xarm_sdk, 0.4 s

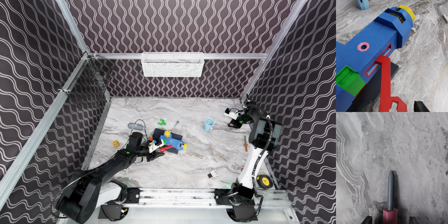R 466 -409 20, 25 30 -92, 76 -65 0, 35. L 223 91 107, 26 -82 -51, -95 -30 0, 42. Camera -104 45 890, 62 1 -79, 1 -100 0
right.set_servo_cartesian([466.0, -408.6, 19.9, -179.8, -23.1, 49.7])
right.set_gripper_position(315)
left.set_servo_cartesian([222.7, 90.9, 107.1, 179.9, -59.5, -72.4])
left.set_gripper_position(379)

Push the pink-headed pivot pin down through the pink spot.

right.set_servo_cartesian([465.5, -409.7, 17.9, -179.9, -22.5, 49.8])
right.set_gripper_position(335)
left.set_servo_cartesian([222.8, 90.9, 107.4, 179.9, -59.5, -72.4])
left.set_gripper_position(387)
